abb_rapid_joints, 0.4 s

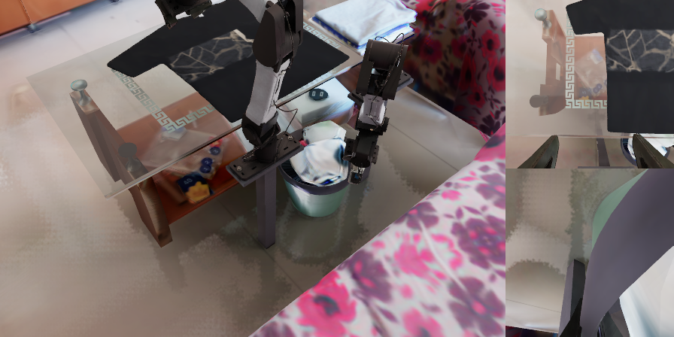R joints 122 144 29 16 6 -4, -61 -98 227, 17 -8 -98, 80 59 9, 12. L joints 13 77 99 -85 6 10, 274 272 747, 47 -1 -88, 1 -100 2, 72. Camera -642 733 1339, 53 -38 -76, -61 -79 -3
T_ROB_R: MoveAbsJ [121.9,144.2,28.7,16.1,6.0,-3.7], vmax, fine, tool0;
T_ROB_R: g_MoveTo 11.7;
T_ROB_L: MoveAbsJ [12.5,77.5,99.3,-84.8,6.4,10.4], vmax, fine, tool0;
T_ROB_L: g_MoveTo 71.8;

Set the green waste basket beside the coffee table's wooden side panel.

T_ROB_R: MoveAbsJ [121.8,144.2,28.6,16.3,6.0,-3.8], vmax, fine, tool0;
T_ROB_R: g_MoveTo 0.0;
T_ROB_L: g_MoveTo 46.2;
